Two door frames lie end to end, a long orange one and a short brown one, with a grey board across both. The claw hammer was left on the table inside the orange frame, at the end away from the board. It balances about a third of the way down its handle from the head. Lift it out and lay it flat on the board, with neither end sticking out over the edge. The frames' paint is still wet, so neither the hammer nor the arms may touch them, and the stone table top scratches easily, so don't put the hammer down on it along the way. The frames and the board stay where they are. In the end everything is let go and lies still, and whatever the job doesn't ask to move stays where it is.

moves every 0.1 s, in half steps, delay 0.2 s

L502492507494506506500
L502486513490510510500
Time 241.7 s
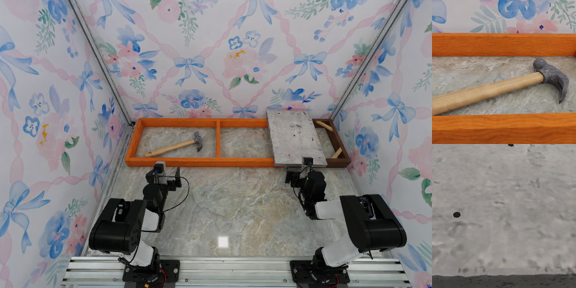C551 R592701378508536593600496493093 L446691374510511599600498490093

L503474531483520520489
L506472545475530529489
L512490559462538539484
L519512560451546545490
L525538563444550546485
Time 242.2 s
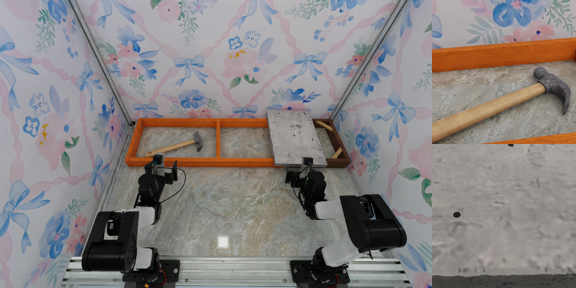C551 R592701378508536593600496493093 L445683380515515598598507484080

L527556562440550548490
L527576562437550548485
L525578558440552548490
L522576555443552548492
L522576549444552546500
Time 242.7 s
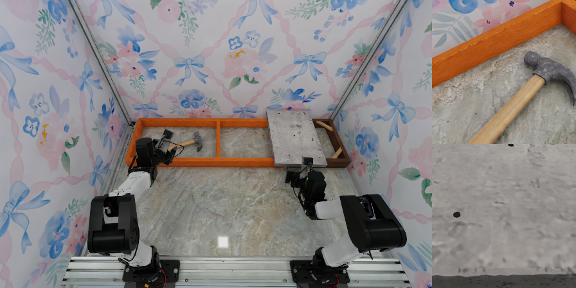C551 R592701378508536593600496493093 L448683402531548582583528452054

L522578541444552546500
L522580532444552546500
L519582515446548545500
L513580501448542542500
L505572483451536536500
